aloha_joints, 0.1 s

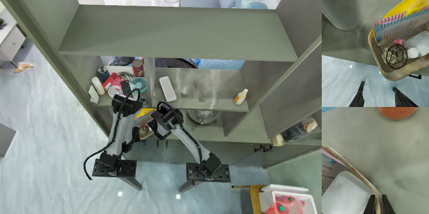R joints 46 162 67 34 31 55, 352 6 66, 66 -7 -75, -24 -96 -13, 10. L joints -20 139 8 73 -14 -31, 232 188 171, 57 4 -82, 23 -97 11, 39. Camera -148 -3 1207, 49 2 -87, 4 -100 0
[-0.352, 2.426, 0.141, 1.279, -0.237, -0.542, 0.42, 0.799, 2.823, 1.161, 0.594, 0.549, 0.955, 0.11]

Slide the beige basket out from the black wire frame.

[-0.352, 2.426, 0.141, 1.279, -0.237, -0.542, 0.41, 0.809, 2.790, 1.044, 0.577, 0.628, 1.089, 0.00]
